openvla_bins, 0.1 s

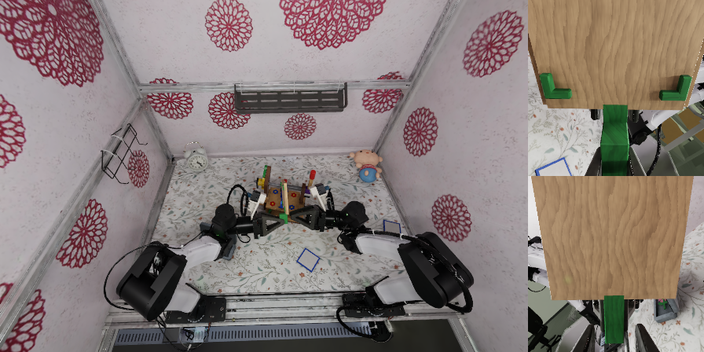R 102 132 728, -100 -8 -2, -1 -11 99, 28. L 54 152 729, 100 -7 2, 3 12 -99, 16. Camera 891, -1 -64 -77

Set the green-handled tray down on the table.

128 128 128 128 128 128 75 128 128 128 128 128 128 0
